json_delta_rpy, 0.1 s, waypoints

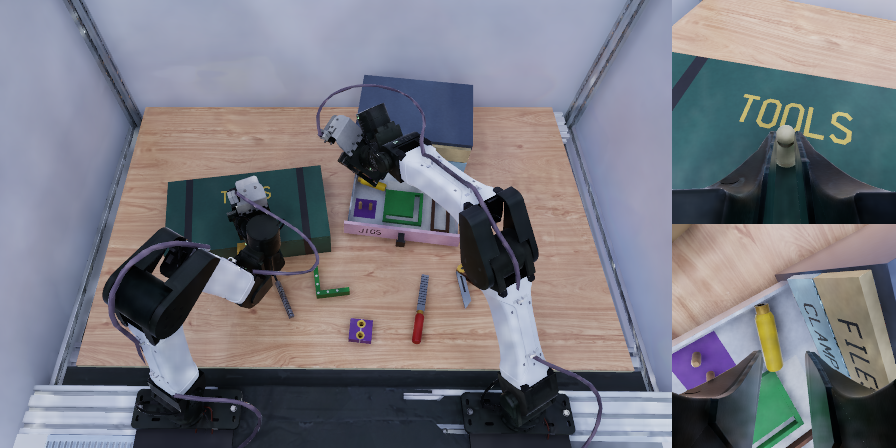R 508 -41 97, 57 31 -76, 77 -52 37, 32. L 399 224 115, 92 39 -7, 39 -92 1, 13. Camera -176 13 974, 52 2 -85, 1 -100 -1

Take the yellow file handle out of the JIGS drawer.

{"right": {"position": {"x": -6.1, "y": 4.3, "z": -28.3}, "rotation": {"roll": -2.0, "pitch": 6.4, "yaw": 12.2}, "grip": 0.36}, "left": {"position": {"x": -2.8, "y": 3.0, "z": -7.8}, "rotation": {"roll": 0.6, "pitch": 2.1, "yaw": 0.5}, "grip": 0.00}}
